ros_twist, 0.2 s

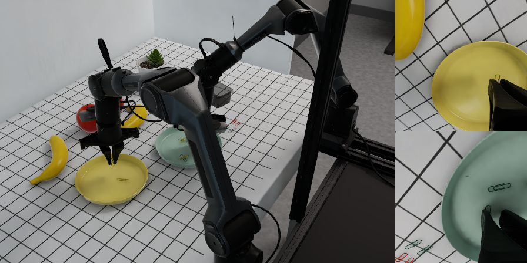R 290 -26 15, 2 2 -100, 72 69 3, 20. L 410 196 51, 8 -2 -100, -56 -83 -3, 7. Camera -249 799 776, 44 -67 -59, -83 -55 1

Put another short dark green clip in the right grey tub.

right_twist: {linear: {x: 0.006, y: 0.005, z: 0.004}, angular: {x: 0.01, y: -0.02, z: -0.01}}
right_gripper: {position: 0.018}
left_twist: {linear: {x: 0.000, y: 0.000, z: 0.000}, angular: {x: 0.00, y: 0.00, z: 0.00}}
left_gripper: {position: 0.000}
